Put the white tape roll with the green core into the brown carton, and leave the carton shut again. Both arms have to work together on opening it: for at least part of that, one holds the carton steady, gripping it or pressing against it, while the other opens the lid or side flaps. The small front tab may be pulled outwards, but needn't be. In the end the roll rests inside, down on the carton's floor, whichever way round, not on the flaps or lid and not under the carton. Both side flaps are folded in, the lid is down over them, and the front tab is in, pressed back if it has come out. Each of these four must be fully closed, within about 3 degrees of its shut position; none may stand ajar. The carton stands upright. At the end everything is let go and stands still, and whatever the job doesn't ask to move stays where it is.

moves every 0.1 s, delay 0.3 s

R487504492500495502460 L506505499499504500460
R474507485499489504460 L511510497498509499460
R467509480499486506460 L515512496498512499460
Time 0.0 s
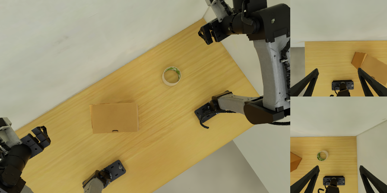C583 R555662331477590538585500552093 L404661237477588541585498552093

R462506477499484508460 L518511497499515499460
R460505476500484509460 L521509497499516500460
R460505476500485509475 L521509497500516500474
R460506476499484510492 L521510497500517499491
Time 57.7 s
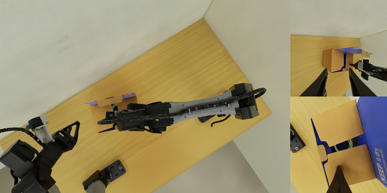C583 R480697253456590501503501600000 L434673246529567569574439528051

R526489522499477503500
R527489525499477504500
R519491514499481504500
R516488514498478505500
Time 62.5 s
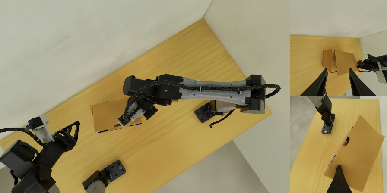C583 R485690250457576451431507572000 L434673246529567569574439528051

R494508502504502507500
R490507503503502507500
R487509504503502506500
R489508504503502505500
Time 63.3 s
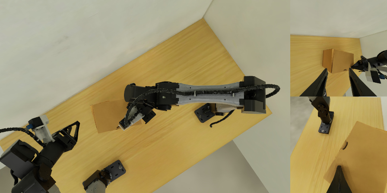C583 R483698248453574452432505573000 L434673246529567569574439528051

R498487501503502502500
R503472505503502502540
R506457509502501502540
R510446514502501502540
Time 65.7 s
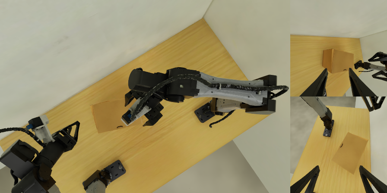C583 R488672253451574454432501574092 L434673246529567569574439528051

hold
hold
hold
hold
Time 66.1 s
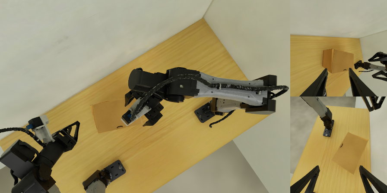C583 R488672253451574454432501574092 L434673246529567569574439528051

hold
hold
hold
hold
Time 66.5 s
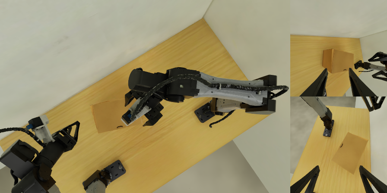C583 R488672253451574454432501574092 L434673246529567569574439528051

done
